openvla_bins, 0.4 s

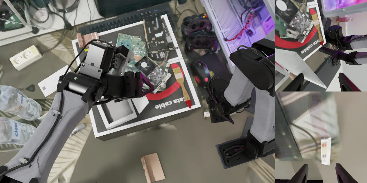R 321 78 992, 12 15 98, 17 97 -17, 51. L 13 -6 695, 73 8 68, 68 -15 -71, 63. Camera 1038, 0 -26 -97

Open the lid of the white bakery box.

129 128 128 128 129 129 142 129 128 129 127 128 128 174
